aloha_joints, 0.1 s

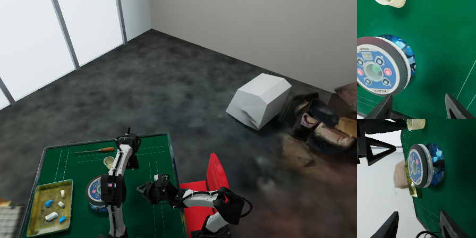R joints 56 72 36 12 -5 88, 207 105 173, 44 80 -41, -20 -36 -91, 55. L joints -14 109 104 -84 -15 -23, 358 186 166, 7 25 -97, 18 -96 -23, 69. Camera -439 4 1328, 70 -10 -71, -14 -99 0
[-0.244, 1.905, 1.816, -1.471, -0.259, -0.408, 0.74, 0.981, 1.259, 0.628, 0.209, -0.084, 1.542, 0.59]

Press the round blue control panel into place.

[-0.252, 1.898, 1.827, -1.490, -0.263, -0.423, 0.75, 0.981, 1.259, 0.628, 0.209, -0.084, 1.542, 0.59]
